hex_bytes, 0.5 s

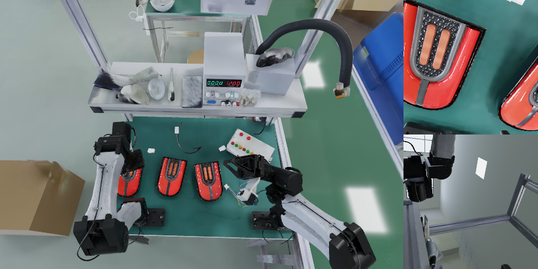R 95 626 263, -90 -42 8, 40 -90 -17, 44. L -259 808 319, -1 99 12, 95 -3 31, 45. Camera 971, 1 86 50, 100 -1 0

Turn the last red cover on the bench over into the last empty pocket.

80080080080080080086E8057437658288166F684F
